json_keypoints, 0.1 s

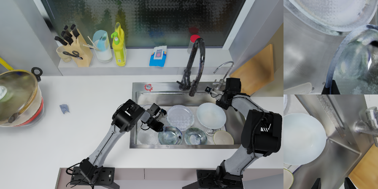R 418 -392 277, 47 -21 -86, 70 -50 51, 34. L 314 -53 37, -12 -56 -82, -60 -62 51, 4. Camera -104 49 1167, 52 3 -85, 3 -100 -2
{"right": {"points": [361.7, -367.8, 380.0, 399.3, -379.1, 263.5, 437.1, -405.8, 290.6]}, "left": {"points": [327.7, 13.9, 135.4, 306.5, -60.4, 42.9, 320.7, -45.7, 30.8]}}

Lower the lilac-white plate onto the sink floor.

{"right": {"points": [361.6, -367.8, 380.0, 399.2, -379.0, 263.4, 437.3, -406.0, 290.9]}, "left": {"points": [326.2, 15.7, 133.0, 296.8, -66.3, 46.5, 327.6, -33.9, 20.7]}}
